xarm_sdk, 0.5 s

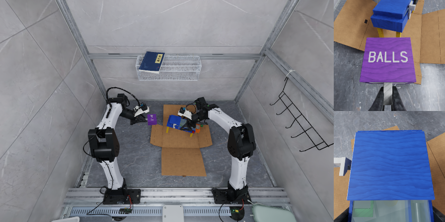R 403 -49 125, 4 71 -70, 96 -21 -16, 84. L 396 199 181, 10 -73 -67, -99 -15 1, 9. Camera -114 64 889, 64 -1 -77, 0 -100 1
right.set_servo_cartesian([403.4, -49.4, 124.8, -166.8, -44.1, 68.5])
right.set_gripper_position(759)
left.set_servo_cartesian([396.0, 198.8, 181.1, 178.7, -47.6, -80.2])
left.set_gripper_position(86)

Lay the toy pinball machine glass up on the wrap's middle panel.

right.set_servo_cartesian([368.1, -61.7, 175.1, -137.0, -43.1, 35.5])
right.set_gripper_position(636)
left.set_servo_cartesian([396.2, 198.8, 181.3, 178.8, -47.6, -80.3])
left.set_gripper_position(0)
